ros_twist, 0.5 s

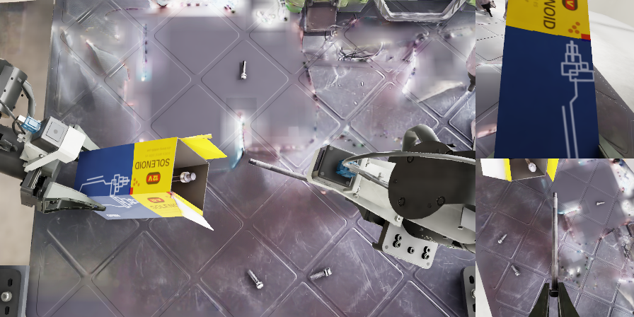R 101 -126 176, 29 46 -84, 93 -35 13, 10. L 138 175 56, -30 -91 -30, -95 23 23, 56. Camera 1 -3 710, 25 1 -97, -1 -100 -1

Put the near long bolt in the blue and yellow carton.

right_twist: {linear: {x: 0.036, y: 0.079, z: 0.061}, angular: {x: -0.38, y: 0.02, z: 0.36}}
right_gripper: {position: 0.000}
left_twist: {linear: {x: 0.000, y: 0.000, z: 0.000}, angular: {x: 0.00, y: 0.00, z: 0.00}}
left_gripper: {position: 0.052}
